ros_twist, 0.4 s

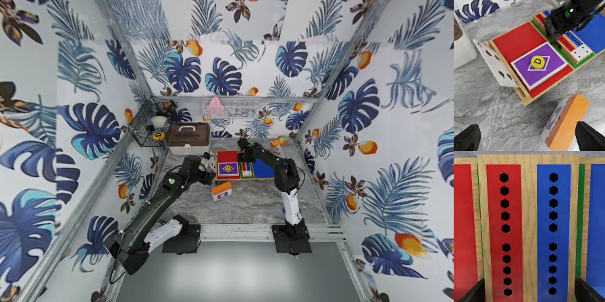R 447 -78 85, 34 -1 -94, 4 -100 2, 80. L 247 161 270, 63 -37 -68, -51 -86 0, 89. Camera -122 62 899, 63 0 -78, 0 -100 1

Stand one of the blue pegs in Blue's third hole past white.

right_twist: {linear: {x: -0.049, y: -0.019, z: 0.051}, angular: {x: -0.08, y: 0.15, z: -0.02}}
right_gripper: {position: 0.080}
left_twist: {linear: {x: 0.000, y: 0.000, z: 0.000}, angular: {x: 0.00, y: 0.00, z: 0.00}}
left_gripper: {position: 0.090}
